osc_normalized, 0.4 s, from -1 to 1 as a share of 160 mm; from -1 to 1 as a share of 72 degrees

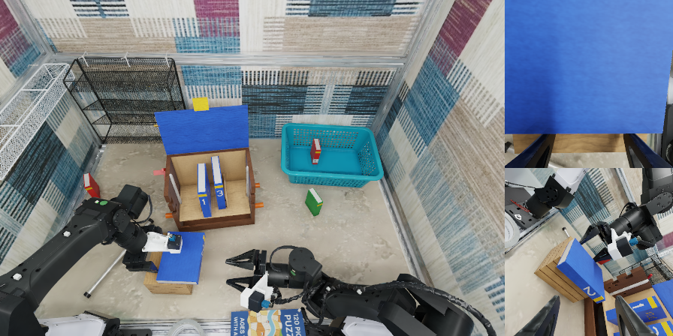R 132 -13 156, 11 99 -6, 59 -1 81, 55. L 192 194 110, -5 -31 -95, -100 7 3, 69. Camera -115 -61 876, 63 -1 -78, -2 -100 0

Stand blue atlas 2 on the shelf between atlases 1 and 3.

[0.055, 0.241, -0.245, -0.127, -0.347, -0.042, -0.23, 0.003, 0.002, 0.000, 0.000, 0.002, -0.002, -0.52]
